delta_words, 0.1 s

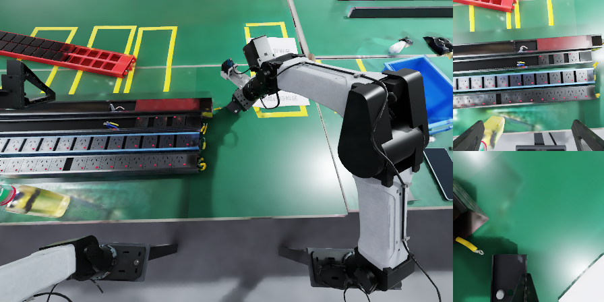R 37 520 432, -39 86 34, 66 0 75, 2. L -348 244 219, 0 88 47, 100 2 -4, 95. Camera 563, -1 91 42, 100 1 0

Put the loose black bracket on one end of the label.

R right 9 up 22 tipaway 0 close 2 L right 0
